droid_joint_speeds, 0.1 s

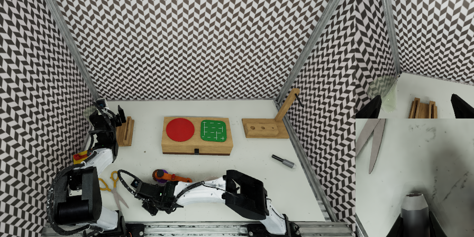R joints 78 125 87 -23 8 16, 126 194 21, 22 42 -88, 87 -49 -1, 30. L joints 6 86 44 37 -9 0, 457 386 241, 96 27 -11, 27 -96 -2, 95. Camera -119 57 879, 63 1 -77, 0 -100 -2

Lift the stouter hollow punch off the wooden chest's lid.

[0.00, 0.00, -0.05, 0.05, -0.01, 0.00, 1.00, 0.00, 0.00, 0.00, 0.00, 0.00, 0.00, 0.00]
